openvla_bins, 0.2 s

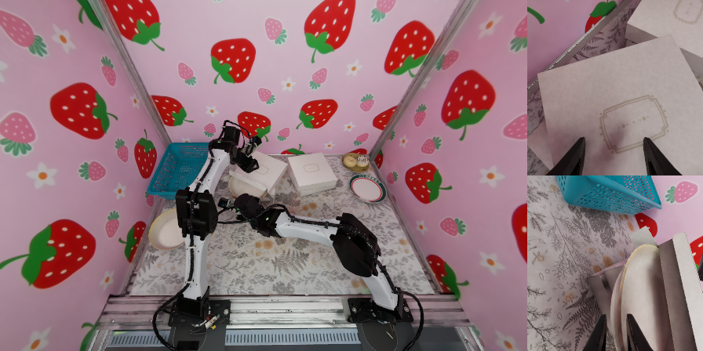R -94 105 792, -41 -28 87, 35 -93 -13, 20. L -49 -54 866, 50 17 85, 65 58 -49, 54. Camera 798, 0 -64 -77

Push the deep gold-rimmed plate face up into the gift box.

128 128 128 128 128 127 53 128 128 128 128 128 128 147
